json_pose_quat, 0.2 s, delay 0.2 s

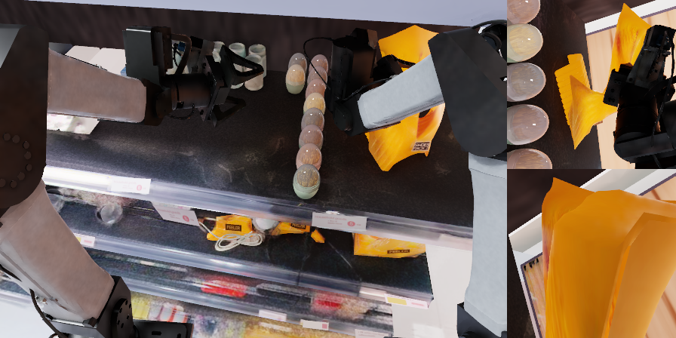R 498 -232 181, 58 -82 -4, -42 -34 84, 31. L 407 83 200, 50 -83 -26, -15 -38 91, 92. Camera -95 29 549, 65 6 -76, 7 -100 -2
{"right": {"position": [0.498, -0.232, 0.181], "rotation": [0.575, 0.722, 0.018, 0.384], "gripper": 0.031}, "left": {"position": [0.407, 0.083, 0.200], "rotation": [0.552, 0.789, 0.083, 0.258], "gripper": 0.092}}

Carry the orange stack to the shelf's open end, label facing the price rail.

{"right": {"position": [0.488, -0.247, 0.164], "rotation": [0.609, 0.715, -0.056, 0.338], "gripper": 0.000}, "left": {"rotation": [0.552, 0.788, 0.083, 0.258]}}
